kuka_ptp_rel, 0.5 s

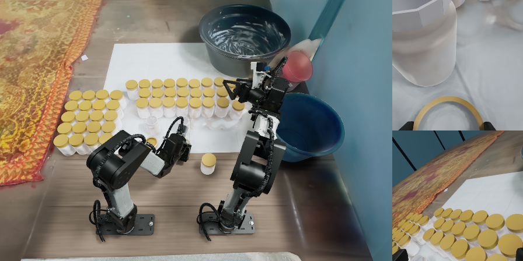R joints -24 94 61 23 -66 20, 443 -206 280, 73 68 -6, 58 -67 -47, 88. L joints -36 100 27 36 -12 -10, 330 -17 16, 75 -29 -60, -35 -94 1, 55. Camera -182 -46 891, 55 -3 -83, -1 -100 3

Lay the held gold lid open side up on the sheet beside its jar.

R: PTP_REL {A1 -0.95, A2 0.10, A3 1.63, A4 -3.61, A5 -0.77, A6 -3.25}
R: GRIP(88.5)
L: PTP_REL {A1 -0.34, A2 -2.35, A3 0.32, A4 -5.17, A5 -0.81, A6 -0.28}
L: GRIP(74.0)
